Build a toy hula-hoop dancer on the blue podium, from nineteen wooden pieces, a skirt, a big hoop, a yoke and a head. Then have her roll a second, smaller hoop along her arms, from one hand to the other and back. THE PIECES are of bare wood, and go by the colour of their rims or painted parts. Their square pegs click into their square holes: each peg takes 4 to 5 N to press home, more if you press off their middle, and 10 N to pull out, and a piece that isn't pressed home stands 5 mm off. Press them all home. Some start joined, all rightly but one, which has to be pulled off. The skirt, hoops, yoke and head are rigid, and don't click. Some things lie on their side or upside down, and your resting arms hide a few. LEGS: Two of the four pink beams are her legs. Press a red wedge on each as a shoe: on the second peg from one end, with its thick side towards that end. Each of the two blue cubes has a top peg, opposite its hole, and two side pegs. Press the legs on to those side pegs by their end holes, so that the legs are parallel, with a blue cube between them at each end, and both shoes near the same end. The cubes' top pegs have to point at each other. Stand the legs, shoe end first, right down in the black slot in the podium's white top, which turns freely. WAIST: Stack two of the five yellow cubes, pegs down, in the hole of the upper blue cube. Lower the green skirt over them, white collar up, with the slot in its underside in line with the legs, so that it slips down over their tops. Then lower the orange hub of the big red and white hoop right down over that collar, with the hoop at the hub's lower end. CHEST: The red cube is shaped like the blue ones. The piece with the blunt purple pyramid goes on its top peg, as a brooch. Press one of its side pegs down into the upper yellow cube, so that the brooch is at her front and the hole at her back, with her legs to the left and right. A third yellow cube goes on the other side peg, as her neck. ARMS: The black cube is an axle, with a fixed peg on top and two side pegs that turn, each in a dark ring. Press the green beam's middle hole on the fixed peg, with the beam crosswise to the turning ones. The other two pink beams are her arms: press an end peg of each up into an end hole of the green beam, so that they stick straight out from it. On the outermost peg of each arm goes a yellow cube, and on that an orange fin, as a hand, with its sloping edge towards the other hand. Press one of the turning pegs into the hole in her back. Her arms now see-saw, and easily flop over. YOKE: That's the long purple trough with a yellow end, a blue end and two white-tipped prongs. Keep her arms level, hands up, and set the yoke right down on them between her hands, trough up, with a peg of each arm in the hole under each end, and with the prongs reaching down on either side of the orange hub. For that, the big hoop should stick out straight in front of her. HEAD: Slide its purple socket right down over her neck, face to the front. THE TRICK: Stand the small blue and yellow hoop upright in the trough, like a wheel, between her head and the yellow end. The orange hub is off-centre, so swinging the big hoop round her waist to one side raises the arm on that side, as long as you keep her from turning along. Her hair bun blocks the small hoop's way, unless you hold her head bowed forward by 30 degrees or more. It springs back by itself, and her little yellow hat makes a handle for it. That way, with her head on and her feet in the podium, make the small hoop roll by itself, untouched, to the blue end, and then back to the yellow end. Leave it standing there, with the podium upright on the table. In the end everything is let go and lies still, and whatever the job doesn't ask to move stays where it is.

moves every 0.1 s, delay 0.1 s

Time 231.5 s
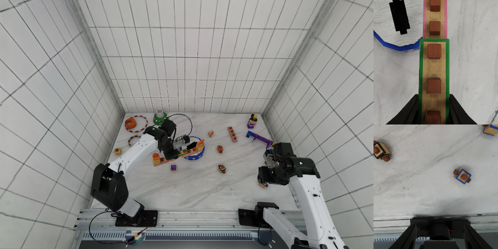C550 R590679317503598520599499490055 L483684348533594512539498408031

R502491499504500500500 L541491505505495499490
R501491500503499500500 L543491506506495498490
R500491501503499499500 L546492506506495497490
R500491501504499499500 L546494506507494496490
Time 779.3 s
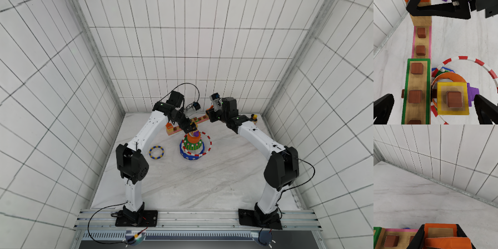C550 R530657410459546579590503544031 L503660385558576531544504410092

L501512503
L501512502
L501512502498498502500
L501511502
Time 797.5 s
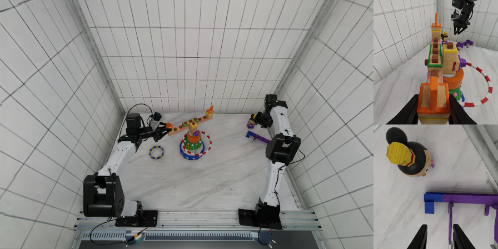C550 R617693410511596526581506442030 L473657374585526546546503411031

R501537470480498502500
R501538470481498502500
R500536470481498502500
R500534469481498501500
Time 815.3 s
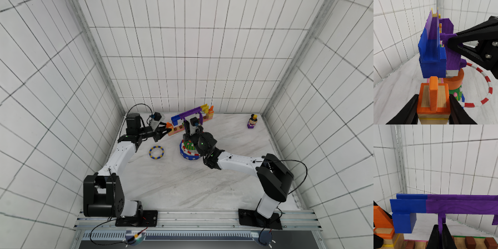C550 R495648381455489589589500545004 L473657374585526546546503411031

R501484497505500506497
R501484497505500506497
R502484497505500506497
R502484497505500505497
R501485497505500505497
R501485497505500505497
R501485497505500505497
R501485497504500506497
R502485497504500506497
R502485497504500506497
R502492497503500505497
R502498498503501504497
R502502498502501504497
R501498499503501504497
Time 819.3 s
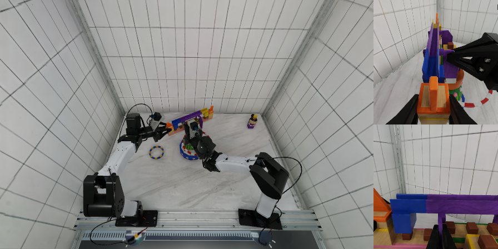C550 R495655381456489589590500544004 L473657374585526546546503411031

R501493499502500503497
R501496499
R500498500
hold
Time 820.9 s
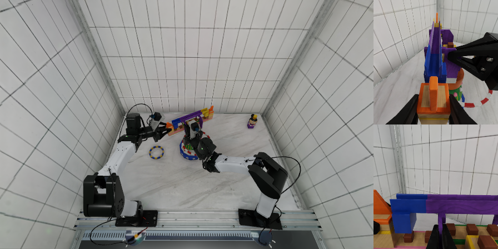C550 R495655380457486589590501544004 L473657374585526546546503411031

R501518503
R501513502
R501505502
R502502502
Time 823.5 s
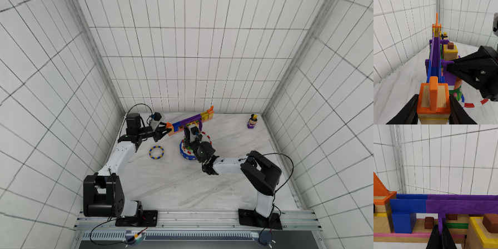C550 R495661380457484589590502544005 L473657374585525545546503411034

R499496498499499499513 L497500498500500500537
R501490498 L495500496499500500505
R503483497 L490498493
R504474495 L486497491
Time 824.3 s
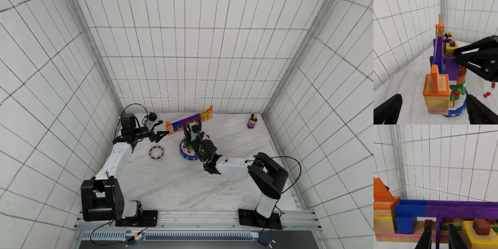C550 R497656379457487589590501544025 L467655374583526549549507413073

R516463506500502500514 L494497486497504498500
R521464509500503499500 L496498488496504498500
R528467513499504498500 L499498490496504498500
R531467515499504497500 L501499491497503498500
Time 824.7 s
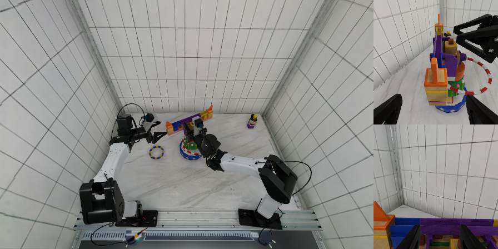C550 R501647381459487590591500541046 L465655372583526549548507413073

R534470516498504497500 L501500492497503497500
R536473516498503497500 L501500492497503497500
R534478514498503497500 L501501493496503497500
R534482513497503497500 L501501493496502498500
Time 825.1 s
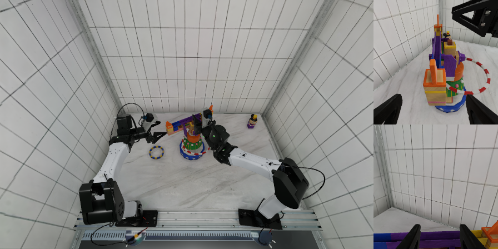C550 R513639387465490593594499535046 L465654371584526548548507413073

R535484514497503497500 L501501493496502498500
R534484513497502497500 L501501493496502498500
R537485513498503498500 L501501494497502498500
R538486513498503498500 L501501494497502498500
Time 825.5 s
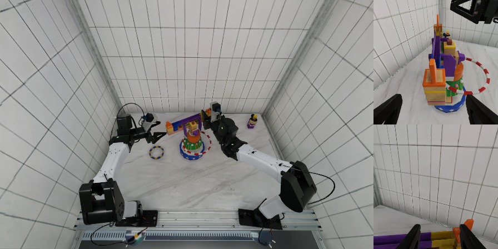C550 R525637392470495595595496530046 L465654371584526548548507412073

R536488512498502498500 L501501494497502498500
R537489512498502499500 L500501494497502498500
R538490512498502499500 L500501494497502498500
R535491510498502499500 L500501494497502498500
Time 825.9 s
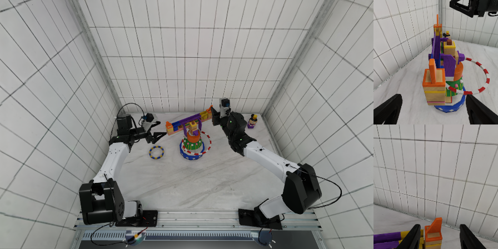C550 R538637397476500597597495524046 L465654371584526548548507412073

R536492510498503499500 L501501494497502498500
R536494510499502499500 L501501494497502498500
R535494510499502500500 L501501495497502498500
R536496510499502500500 L501501495497502498500
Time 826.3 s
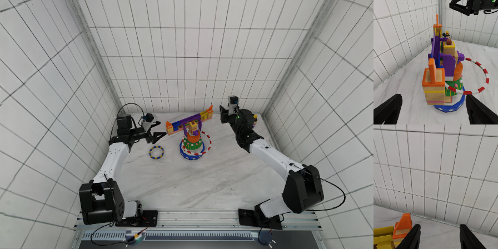C550 R550639402481505598598494519046 L465654371584526548548507412073

R535498510499502500500 L501501495497502498500
R533499510499502500500 L501501495497502498500
R534503511499502500500 L500501495497502498500
R534508512498502500500 L500501496498501498500
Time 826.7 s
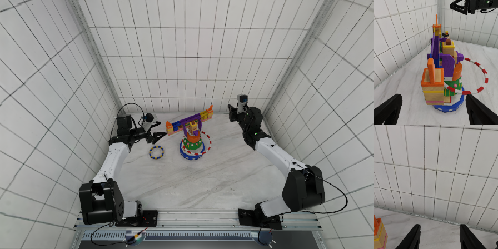C550 R562641405486508599599494514046 L465654371584526547547506412073

R531512513498502500500 L500500497
R531518514497502500500 L500500498
R531521515497502500500 L500501498
R531520513497502500500 L500501498
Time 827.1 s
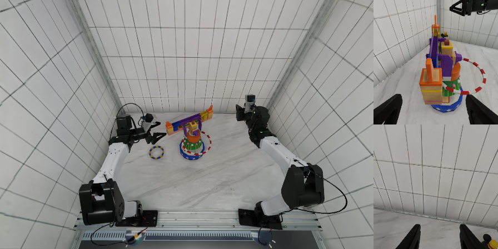C550 R575645409492512599599495509046 L465654370585526546547505412073

R532521513498502500500 L500502498
R531522512498502500500 L500501498
R529523512499502500500 L500502499
R530526512499502501500 L500502499
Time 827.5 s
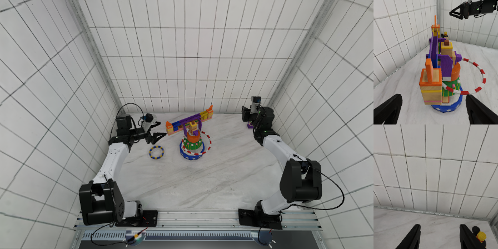C550 R586652412496516599600496504046 L465654370585525546547505412073

R530528511499502501500 L500502499
R529526511499502501500 L500502499
R529527510499502501500 L500502499
R529527510499502501500 L500502499
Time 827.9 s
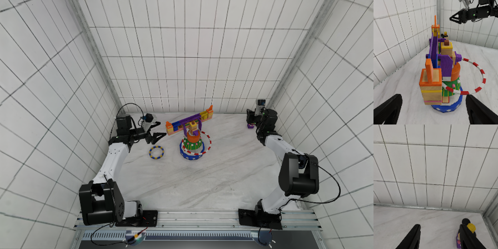C550 R597661415501520598600497500046 L465654370585525546547505412073

R527527510 L500502499
R528530509500502501500 L500502499
R527532509500502501500 L500502499
R525531508500502501500 L500502499
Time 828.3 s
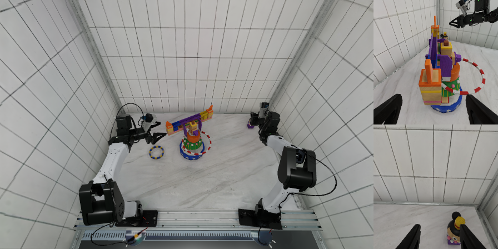C550 R606670418504523597600498496046 L465654370585525546546505411073

R524532508500502501500 L500502500
R523533508
R520530507501501501500
R517528508
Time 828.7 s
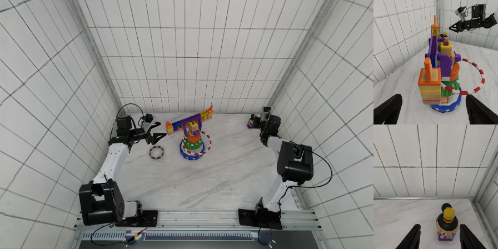C550 R614681420507526596600499492046 L465654370585525546546504412073

R512523509502500501500
R509518509
R508512509
R507505510503500500500
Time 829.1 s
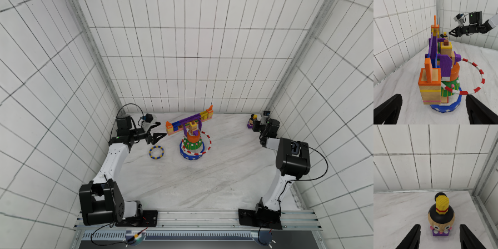C550 R618691421508528596600500491046 L465654370585525546546504412073

R506499512504500499500
R505497513504500499500
R504499512504500499500
R503502510503500500500
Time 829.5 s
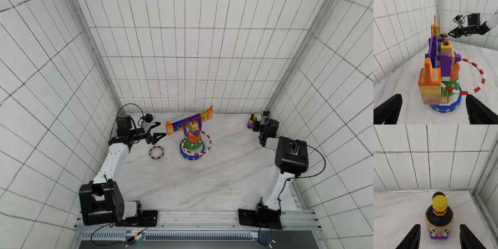C550 R619693424508528596600500491046 L465654370585525546546504412073

R502502511
R502501512
R502498510503500500500
R502497507
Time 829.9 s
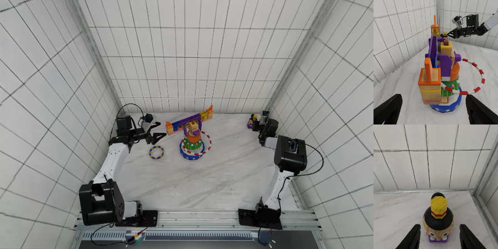C550 R619695426508528596600500491046 L465654370585525546546504412073

R501497505
R501497505
R502497505
R502497505
R502497505
R501497505
R501498505
R501498504
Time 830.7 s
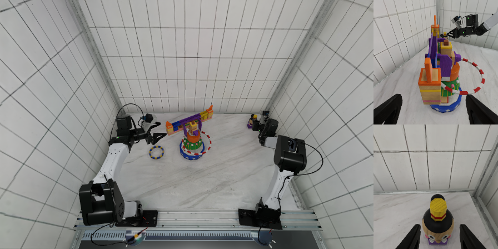C550 R620695426508527596600500491046 L465654370585525546546504412073

R501498503
R501498503
R501498503
R501499503
R501498503
R501499502
R501499502
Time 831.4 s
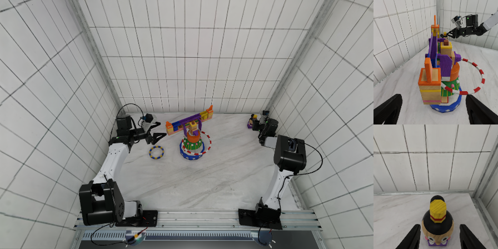C550 R620694427508526596600500491046 L465654370585525546546504412073

R501499502
R500499502
R500499502
R500499502
R501499502
R501499502
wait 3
R498502506500499500500
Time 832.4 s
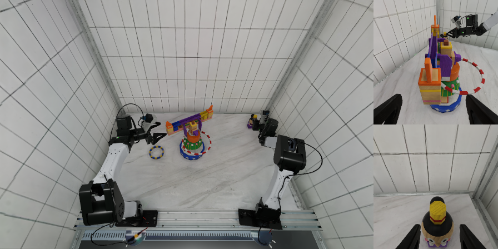C550 R620694427508526596600500491046 L465654370585525546546504412073

R495503511500498500500
R496504515
R495506515
R495507513
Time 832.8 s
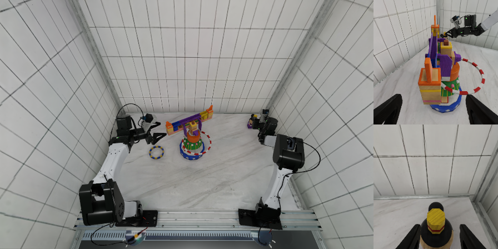C550 R620694431508524597600500491046 L465654370585525546546504412073

R495508510
R495508506
R496509505497499501500
R495510506497499501500
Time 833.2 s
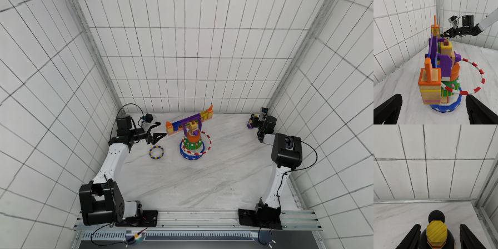C550 R620694434508523597600500492046 L465654370585525546546504412073

R495509504497499501500
R495510504496499501500
R495509505496499501500
R495508505497500501500
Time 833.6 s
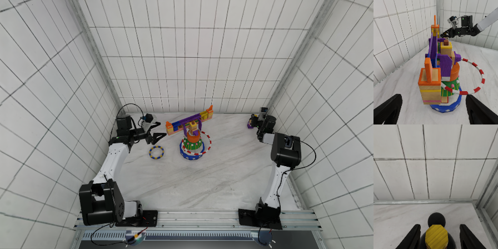C550 R621695436508523597600500492046 L465654370585525546546504412073

R495509502497500501500
R494510499496499501500
R495509499496499500500
R496508499497500500500
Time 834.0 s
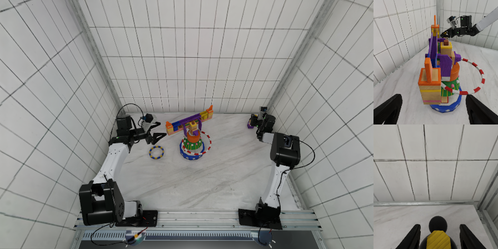C550 R620695437507523597600500493046 L465654370585525546546504412073

R496508499497499500500
R496507499497499500500
R496508499497500500500
R496507499497500500500
R496508499497499500500
R496508499497499500500
R496507499497500500500
R496508499497500500500
R496507499497500500500
R496507499497500500500
R495512498495499500500
R494515497494499500500
R494516497493499500500
R494515497494499500500
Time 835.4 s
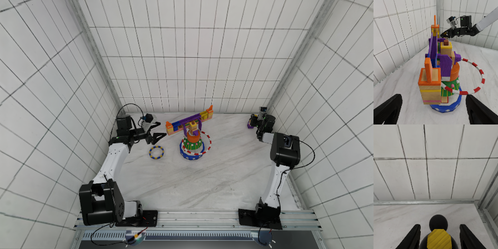C550 R620696437507524597600501493046 L465654370585525546546504412073

R494513498494499500500
R498506499497500500500
R502500499500500500500
R502499500
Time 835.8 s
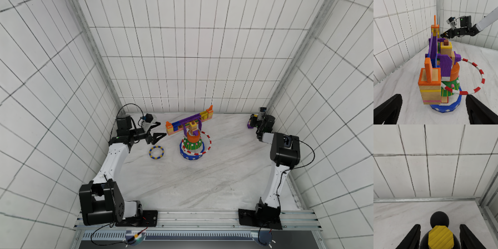C550 R620697437507526596600501493046 L465654370585525546546504412073

hold
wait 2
R498500500500500499460
R497501500500500499460
R498501500500500499475
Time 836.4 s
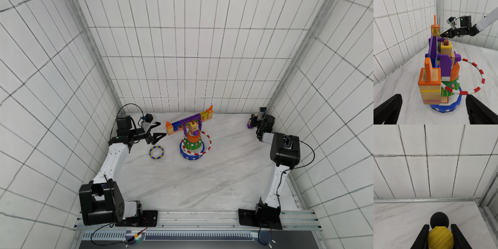C550 R620697437507525597600501493023 L465654370585525546546504412073

R499501500500500499479
R498501500500500499479
R499501500500500499479
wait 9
R499494499
R499486500
R498475498
R497463497
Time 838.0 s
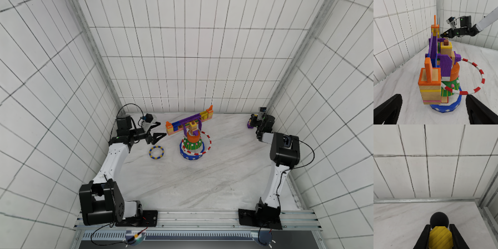C550 R620697437507525597600500493021 L465654370585525546546504412073

R491451490500499500490
R485439485501498500490
R475429478503497500490
R468431470503496500490
